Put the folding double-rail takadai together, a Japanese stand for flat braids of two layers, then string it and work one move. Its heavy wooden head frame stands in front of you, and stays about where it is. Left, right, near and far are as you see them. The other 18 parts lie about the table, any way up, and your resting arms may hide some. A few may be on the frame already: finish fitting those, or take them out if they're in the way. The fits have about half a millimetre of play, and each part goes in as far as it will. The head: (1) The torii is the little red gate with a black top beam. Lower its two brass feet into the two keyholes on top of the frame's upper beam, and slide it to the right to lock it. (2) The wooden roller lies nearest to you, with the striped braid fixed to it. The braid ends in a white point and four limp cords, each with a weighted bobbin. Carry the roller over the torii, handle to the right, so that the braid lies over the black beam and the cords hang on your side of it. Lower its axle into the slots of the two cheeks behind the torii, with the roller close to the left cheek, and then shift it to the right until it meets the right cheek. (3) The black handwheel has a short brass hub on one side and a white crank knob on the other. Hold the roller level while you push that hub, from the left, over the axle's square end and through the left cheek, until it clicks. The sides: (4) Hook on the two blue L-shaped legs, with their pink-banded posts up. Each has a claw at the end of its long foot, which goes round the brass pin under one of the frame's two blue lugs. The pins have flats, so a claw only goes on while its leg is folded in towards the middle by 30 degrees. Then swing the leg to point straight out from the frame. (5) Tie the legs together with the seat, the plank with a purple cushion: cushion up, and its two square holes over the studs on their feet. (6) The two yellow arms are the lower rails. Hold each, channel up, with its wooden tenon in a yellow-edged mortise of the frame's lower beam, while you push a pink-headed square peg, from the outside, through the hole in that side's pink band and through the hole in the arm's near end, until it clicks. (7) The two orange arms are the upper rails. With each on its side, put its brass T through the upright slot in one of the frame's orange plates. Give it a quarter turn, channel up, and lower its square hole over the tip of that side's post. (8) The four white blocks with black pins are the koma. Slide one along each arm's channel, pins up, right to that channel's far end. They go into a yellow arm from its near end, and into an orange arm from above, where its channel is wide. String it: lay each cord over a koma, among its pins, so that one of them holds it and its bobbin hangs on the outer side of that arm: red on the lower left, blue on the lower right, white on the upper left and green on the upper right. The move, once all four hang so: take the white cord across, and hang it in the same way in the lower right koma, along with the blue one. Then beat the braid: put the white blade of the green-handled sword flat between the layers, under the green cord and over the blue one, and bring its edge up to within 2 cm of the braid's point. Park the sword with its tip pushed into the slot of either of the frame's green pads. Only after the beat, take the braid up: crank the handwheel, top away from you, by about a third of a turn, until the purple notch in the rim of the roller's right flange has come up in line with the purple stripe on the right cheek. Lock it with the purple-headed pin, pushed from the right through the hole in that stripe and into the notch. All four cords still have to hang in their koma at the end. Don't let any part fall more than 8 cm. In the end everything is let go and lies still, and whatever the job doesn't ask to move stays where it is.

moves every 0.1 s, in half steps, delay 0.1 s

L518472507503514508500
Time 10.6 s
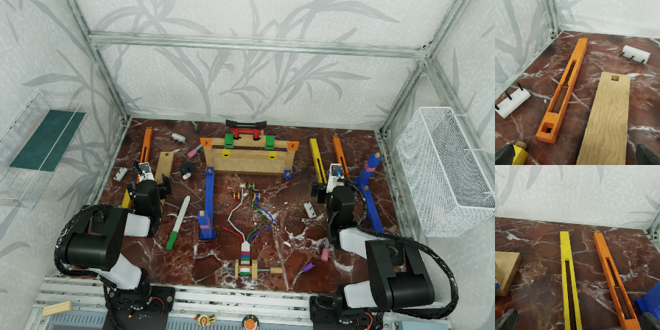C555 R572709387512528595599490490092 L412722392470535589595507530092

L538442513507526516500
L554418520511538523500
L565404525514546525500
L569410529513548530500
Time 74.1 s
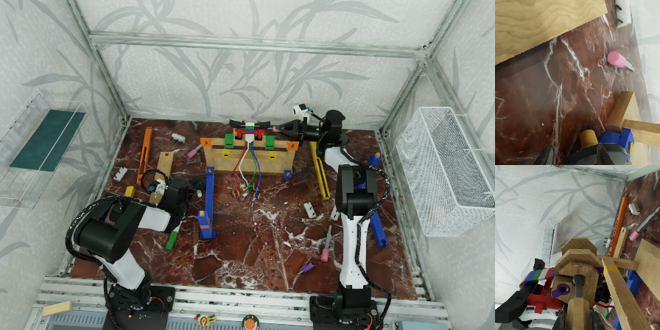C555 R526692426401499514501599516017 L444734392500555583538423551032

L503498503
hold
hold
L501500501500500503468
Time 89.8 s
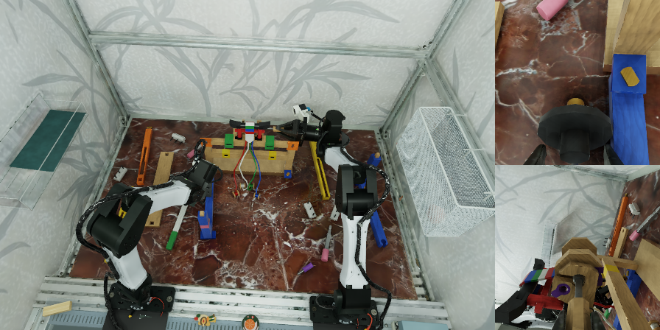C555 R526692426401499514501599517017 L454734392486578561599513506043

L501504501
hold
hold
hold
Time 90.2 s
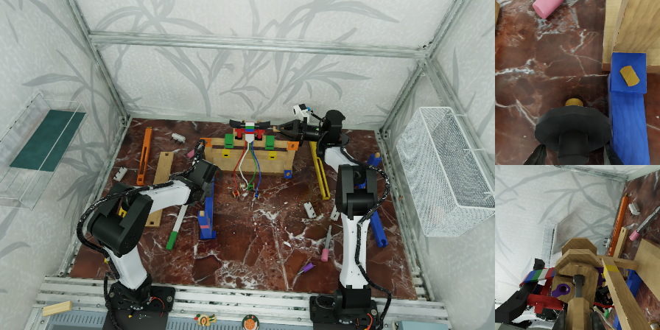C555 R526692426401499514501599517017 L454734392487578561599512505043

hold
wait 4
L500500500499500501460
L500500500499500501460
L500500500500500500477
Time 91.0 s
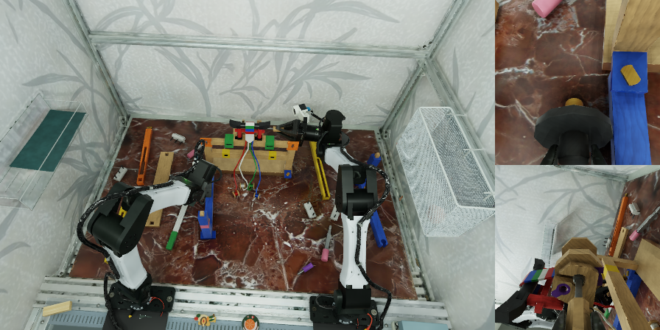C555 R526692426401499514501599517017 L454734392487578561599512506022

L503500500500500500479
L503500500500500500479
L503500500500500500479
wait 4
L496486501503502500490
L487474504508504500490
L475474514508506500490
L463474526507508499490
L456474536507508499490
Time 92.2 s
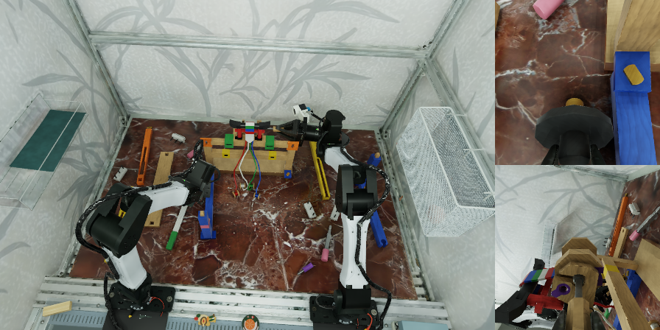C555 R526692426401499514501599517017 L451734393487578561599513504022

L465474536507510499490
L479474533508512497490
L489478528508512497490
L493480527508510497490
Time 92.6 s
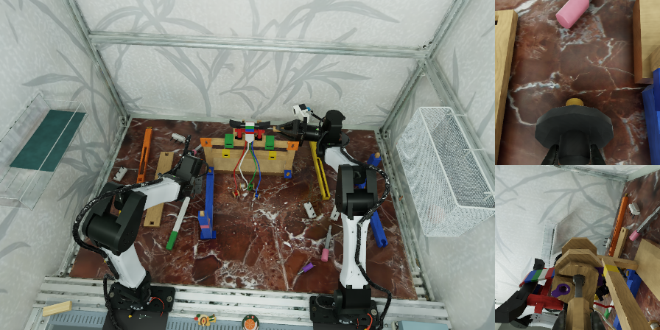C555 R526692426401499514501599517017 L445734397489578561599513501022

L493484524508508497490
L494486523508506497490
L499494518507506499490
L501500516507504499490
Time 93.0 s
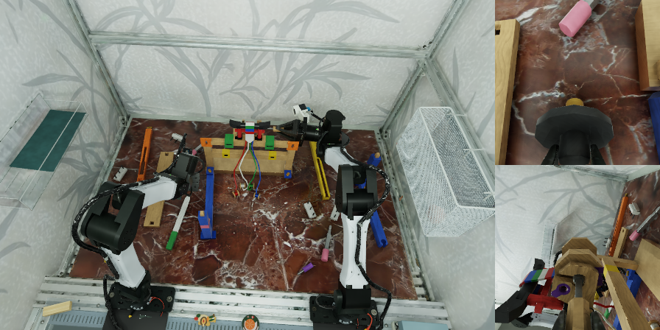C555 R526692426401499514501599517017 L444734399491578562599513499022

L503500511507504499490
L501498510506502497490
L500498506
L500498506
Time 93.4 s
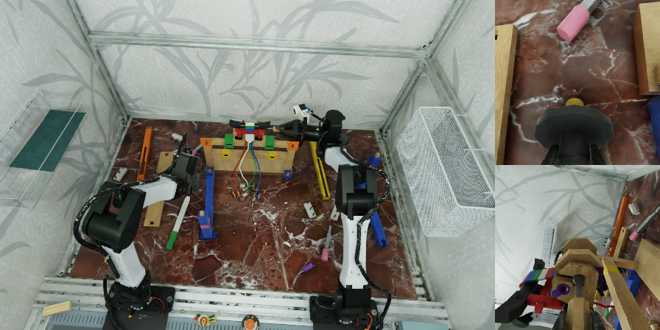C555 R526692426401499514501599517017 L444734400491577563599513498022

L500498503
L500498503
hold
hold
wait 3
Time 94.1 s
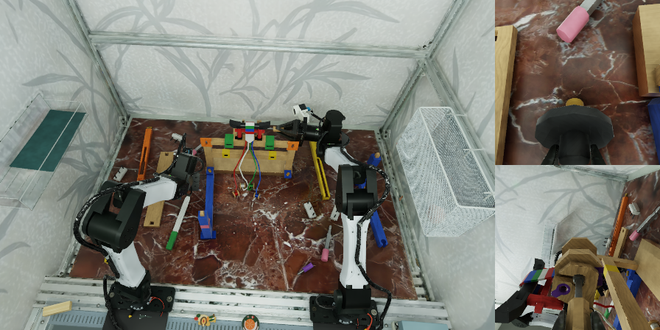C555 R526692426401499514501599517017 L444734400492576564599512498022

hold
hold
hold
L500498500501500501514
L500498500501500501513
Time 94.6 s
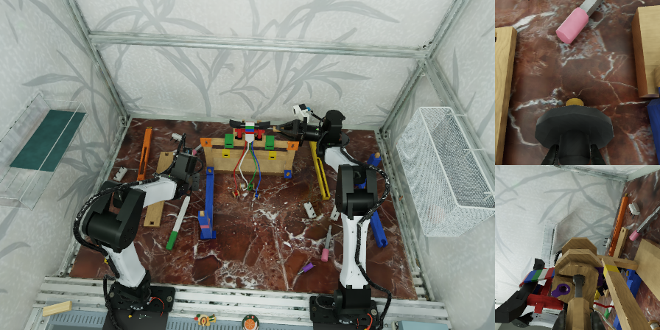C555 R526692426401499514501599516017 L444734400492576564599512498023

L500498500500500500511
hold
L500496503
L499496501
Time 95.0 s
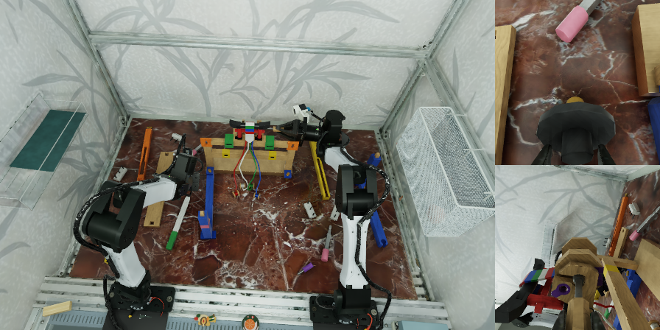C555 R526692426401499514501599516017 L444735400493576564599512498034

L499496501510500501500
L501494501518500501500
L501494501525500503500
L501480510531500503500
L506468520535502501500
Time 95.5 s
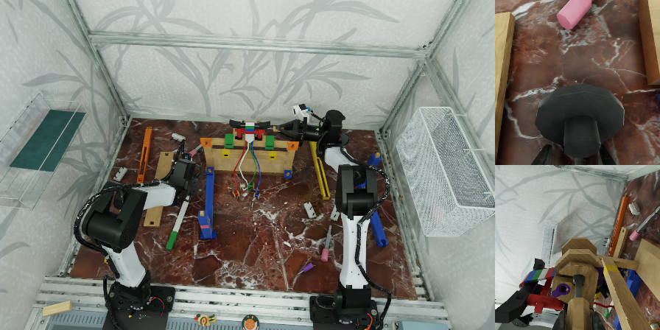C555 R526692426401499514501599516017 L443739398492574567599512498034

L507462524538502501500
L509460525540502500500
L509462523538502498500
L509464523537502500500
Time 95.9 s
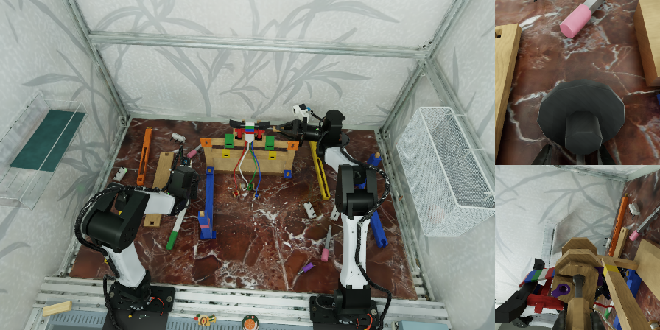C555 R526692426401499514501599516017 L443738398494564577599513497034

L509468523535502498500
L509472520534502500500
L507474518534502500500
L507470518528500500500
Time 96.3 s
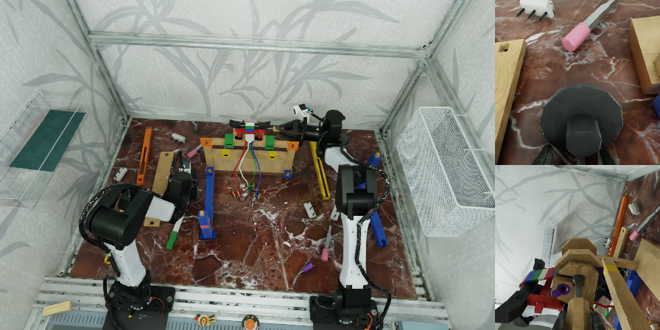C555 R526692426401499514501599516017 L442737399495555584599513497034

L509468520521500498500
L509468517518498499500
L507474513513498499500
L507480510508498500500
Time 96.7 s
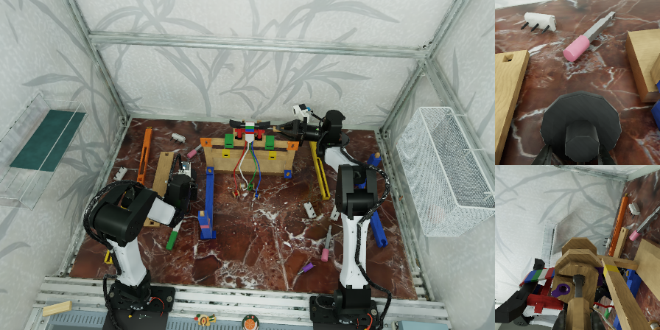C555 R526692426401499514501599516017 L443735400496549587599513498034

L506486506506498500500
L506486506506498500500
L506486506506498500500
L504486507506498500500
L504486507506498500500
L504486507506498500500
L504486507506498500500
L504486507506498500500
L504486507
L504488507
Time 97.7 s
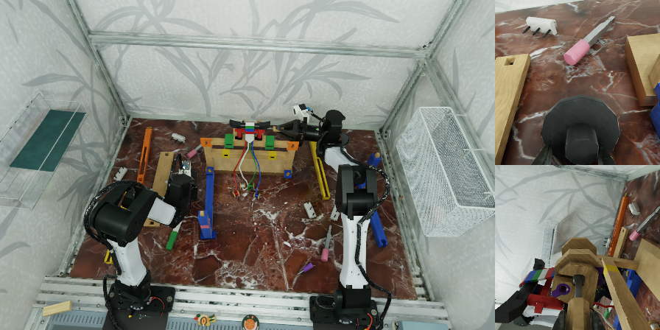C555 R526692426401499514501599516017 L443735400495548588599513498034

L503490506
L503490506
L503492506
L503492506
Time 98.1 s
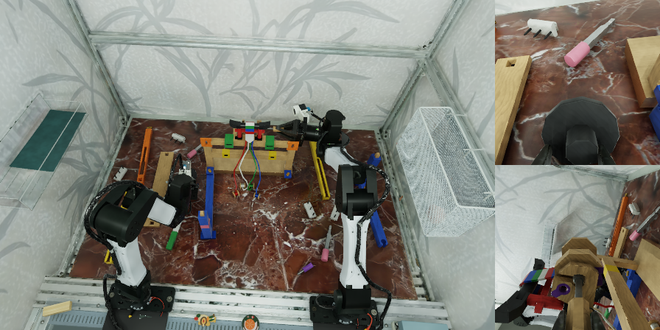C555 R526692426401499514501599516017 L443735401495547588599513499034

L503492506
L503492506
L503492506
L503492506
L503492506
L503492506
L503492506
L504494504
L501496501
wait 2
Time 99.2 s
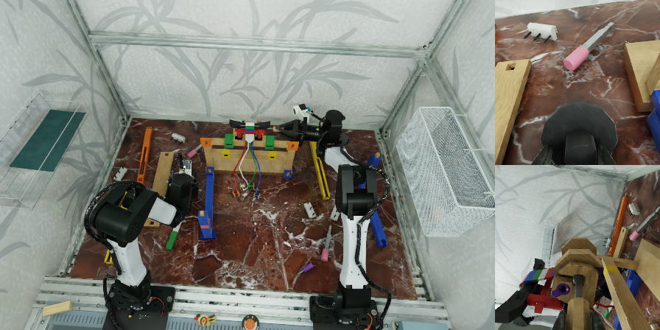C555 R526692426401499514501599516017 L444734401495546588599513499034

hold
L500498503501502504500
L503498506503502508500
L503498506501502507466
L503500503500502506466
L500506500499500504479
L500506500499500504479
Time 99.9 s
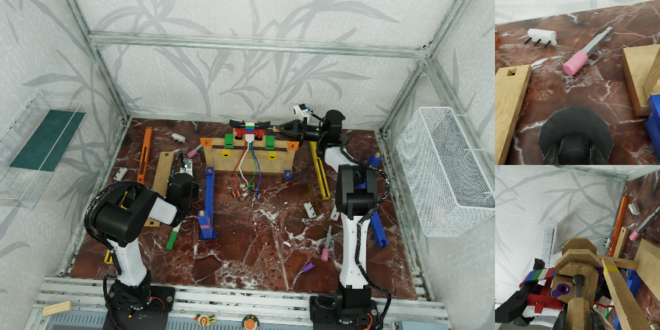C555 R526692426401499514501599516017 L444733402495545589599515498023

L500506500499500504479
L500506500
L500506500
L500506500
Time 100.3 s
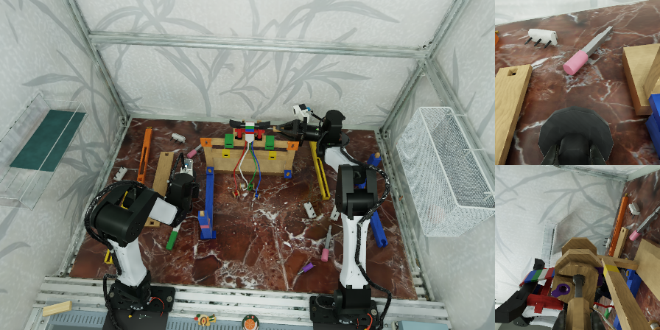C555 R526692426401499514501599516017 L444733402494545589599516499023

L500506500
L499506501
L499504501
L500504500
L499504499
L500504500
L500504500
L499504499
L500504500
L499504499
L499504499
L499504499
L500504500
L499504499
L500504500
L500504500
L499504499
L499504499
L500504500
L499504499
L499504499
L499504499
L500474500
L500442500
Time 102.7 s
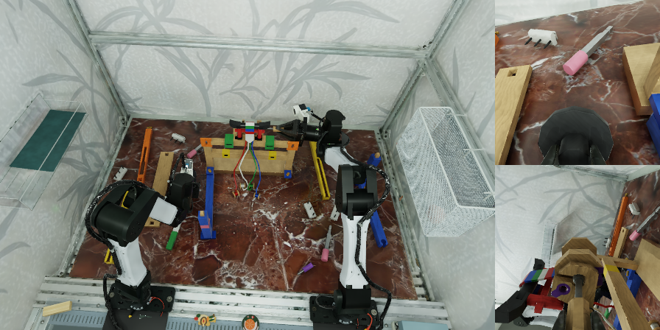C555 R526692426401499514501599516017 L444733402494545589599517498023

L499412513494506489490
L496388527493512476490
L497400540487520465490
L499430541477526458490
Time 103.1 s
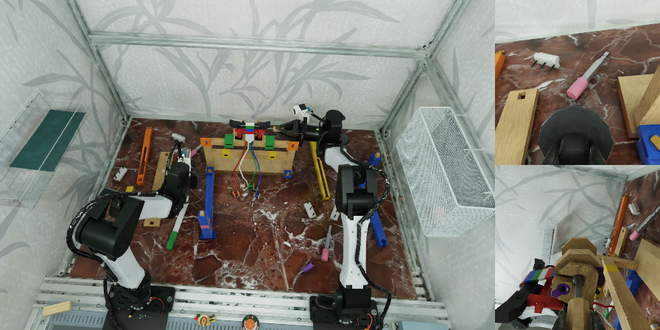C555 R526692426401499514501599516017 L443715408500543590599509496023

L511460537469534455490
L524468535469538452490
L534472534470540451490
L537480531469540449490
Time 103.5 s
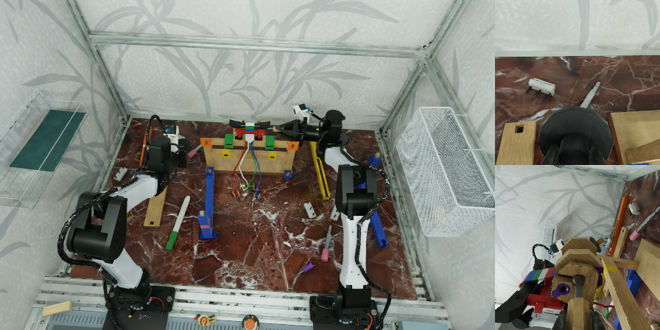C555 R526692426401499514501599516017 L441704418519547586598489485023

L540486522467538448490
L538482518469536446490
L542474511470534445490
L542472505470534445490
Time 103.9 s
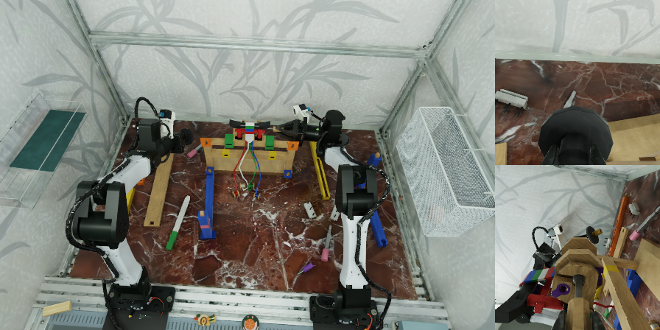C555 R526692426401499514501599516017 L444701426541550576590466474023

L542470500470532442490
L541470493470532442490
L542470489470530442490
L542468486470530442490
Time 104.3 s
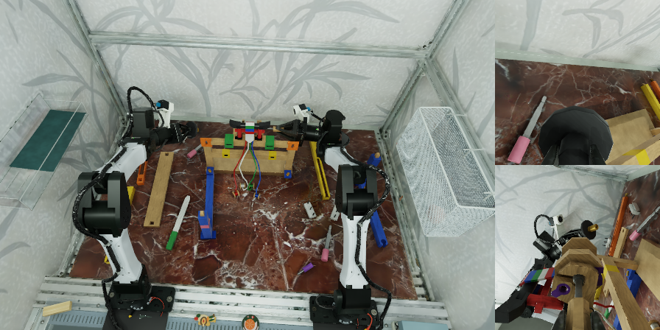C555 R526692426401499514501599516017 L448697429561545566576443469023

L544466481470530442490
L542464480470528442490
L541466479471528444490
L541464479474526444490
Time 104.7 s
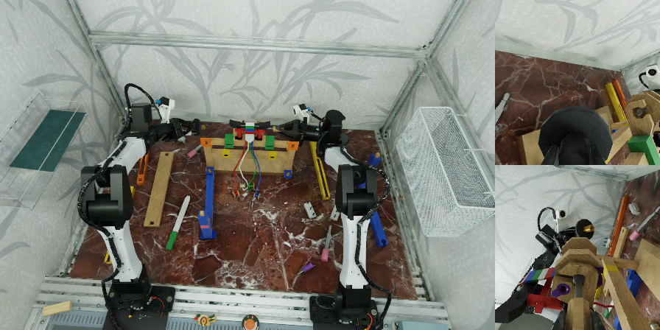C555 R526692426401499514501599516017 L453695429576536554557423471023

L541464481479526445490
L540462483481526448490
L542468483484526451490
L545478480484526453490
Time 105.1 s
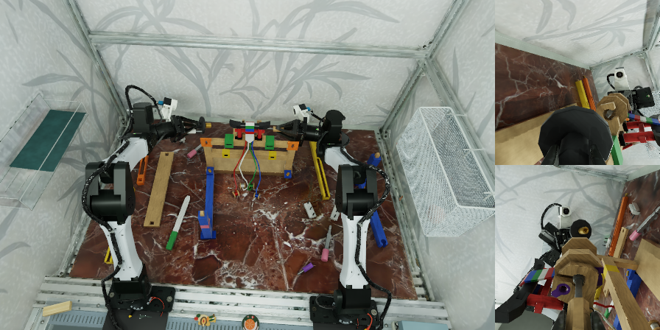C555 R526692426401499514501599516017 L458691430586521546535410475023

L545488477483526455490
L549496476483526458490
L549498479484530465490
L544496479489530472490
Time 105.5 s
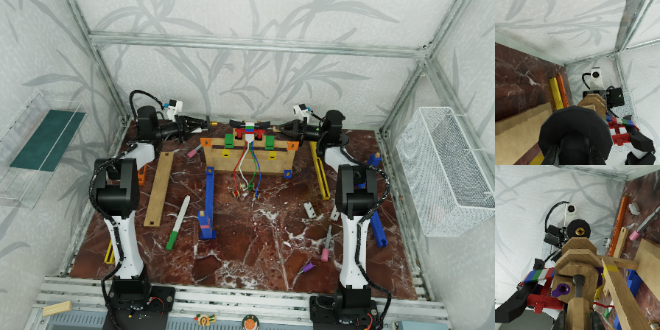C555 R526692426401499514501599516017 L465692430592506538515403480023

L537492480491528480490
L527484484497524486490
L521478487500522492490
L520482489501522496490
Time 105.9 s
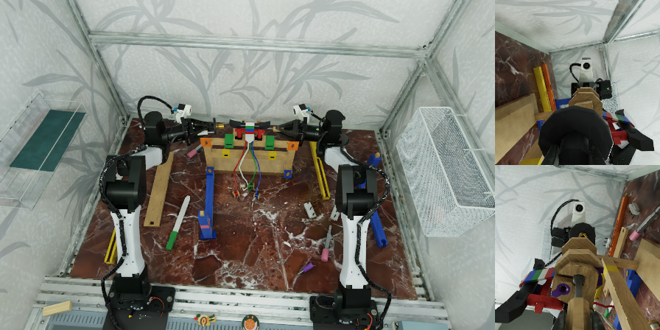C555 R526692426401499514501599516017 L469693429596499529504402482023

L520492489500524497490
L518500490497520500490
L516506490494520500490
L514506489494518500490
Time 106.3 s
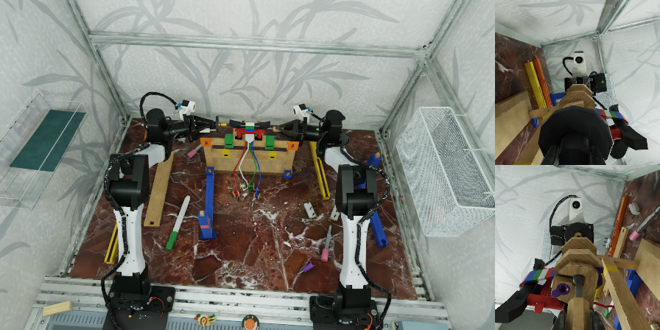C555 R526692426401499514501599516017 L472692430598497522502402479023

L511506491494516500490
L508508491492514500490
L506504491494510500490
L504502490494508500490
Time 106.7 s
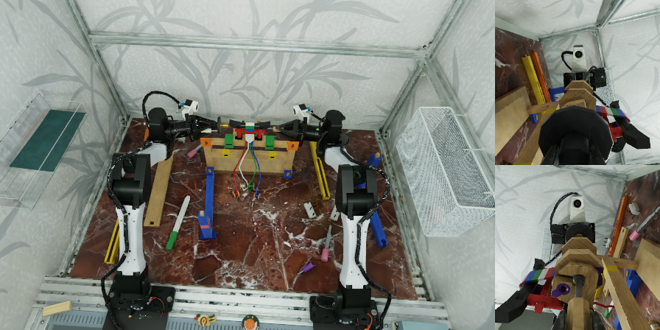C555 R526692426401499514501599516017 L473692430598497518501402480023

L503500492494506500490
L503502492494506500490
L503502492494506500490
L503502492496506501490
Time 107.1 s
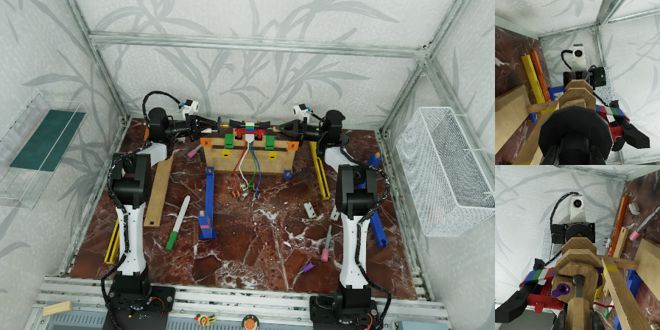C555 R526692426401499514501599516017 L473692429598497517501402480022

L503502492496506501490
L503502492496506501490
L503502492496506501490
L503502492496506501490
L501502493496506501490
L503502494494506500490
L503502494494506500490
L503502494494504500490
L501504493496504501490
L501504493496504501490
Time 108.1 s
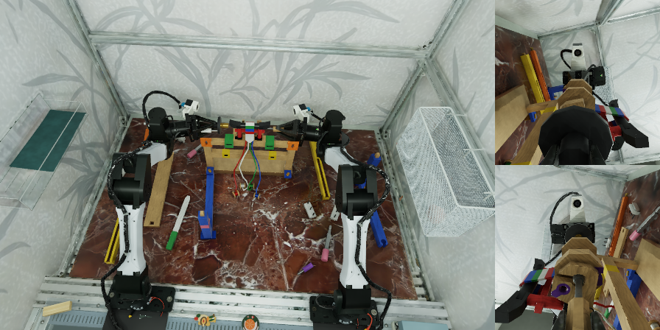C555 R526692426401499514501599516017 L473692429599497517501402480022

L503504492496506501490
L501504493494506500490
L501504493494504500490
L503504494494504500490
L503504494494504500490
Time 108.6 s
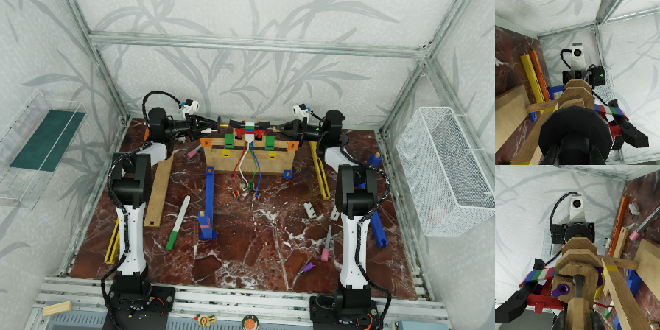C555 R526692426401499514501599516017 L473692429599497517501402480022

L501504493494506500490
L501504493494506500490
L501506493494506500490
L503506494496504501490
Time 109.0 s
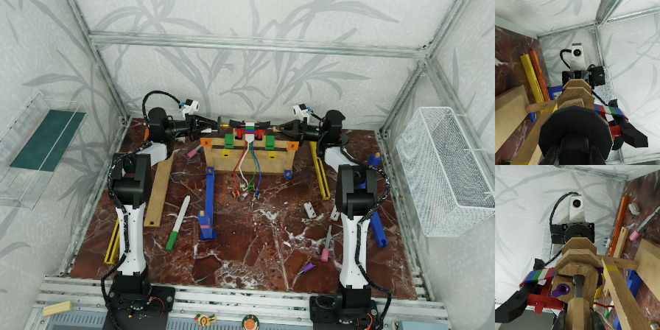C555 R526692426401499514501599516017 L473692429599497517500402480022

L503506494496504501490
L503506494496504501490
L501506493494504500490
L501506493493506501490
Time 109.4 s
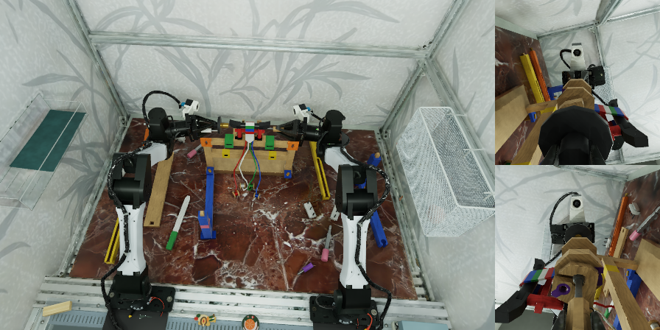C555 R526692426401499514501599516017 L473692429599497517500402480022

L501506493493506501490
L501506493493506501490
L503506494493504501490
L503506494493504501490
L503506494493504501490
L501506493494504500490
L508506491494504500490
L516506490
L520506491496502501490
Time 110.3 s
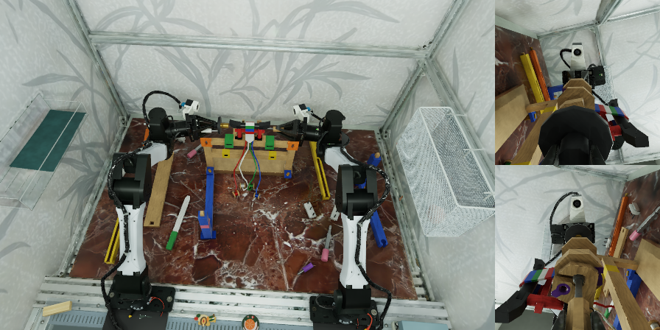C555 R526692426401499514501599516017 L474692429599497516500402480022

L523506491
L518506493
L516504496
L514502497
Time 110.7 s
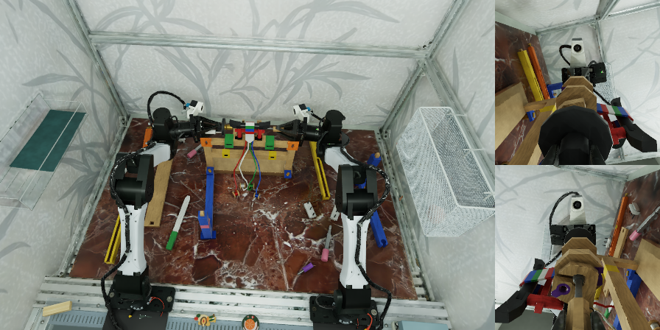C555 R526692426401499514501599516017 L477692428599497514500402480022

L516502496
L517500494
L520500494
L518500496
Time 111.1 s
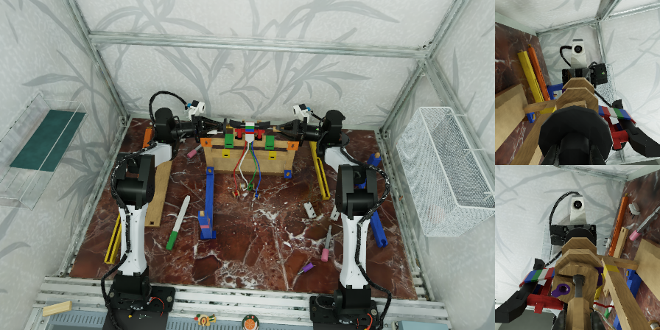C555 R526692426401499514501599516017 L478693428599497515501402479022

L517500494
L517500494
L517500494
L517500494
L517500494
L517500494
L517500494494500500490
L507500496494498500490
L499500496494498500490
L490500496494498500490
L480500497494498500490
L473502496494498500490
L465500496494498500490
L459502496494498500490
L453500496494500500490
L465498496494500500490
